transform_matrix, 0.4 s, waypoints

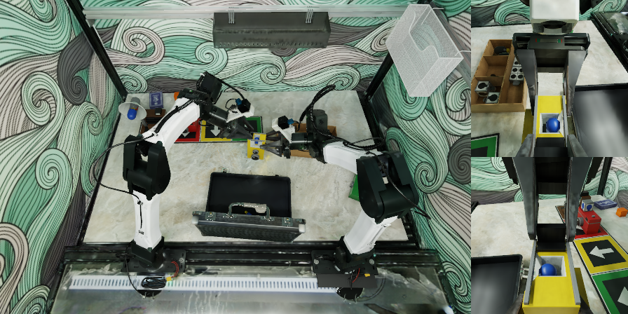R 365 -55 165, 13 97 -23, 99 -14 -2, 34. L 375 0 206, -14 -86 -49, -99 15 1, 25. Camera -136 26 888, 52 2 -85, 1 -100 -2
right matrix: 0.050 0.991 0.127 0.365 0.224 -0.135 0.965 -0.055 0.973 -0.020 -0.229 0.165; gripper: 0.034
left matrix: -0.063 -0.989 -0.137 0.375 -0.485 0.150 -0.862 0.000 0.872 0.012 -0.488 0.206; gripper: 0.025

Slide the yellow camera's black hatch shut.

right matrix: 0.046 0.991 0.125 0.366 0.223 -0.132 0.966 -0.050 0.974 -0.017 -0.228 0.166; gripper: 0.018
left matrix: -0.065 -0.989 -0.136 0.374 -0.484 0.151 -0.862 -0.009 0.872 0.010 -0.489 0.206; gripper: 0.000
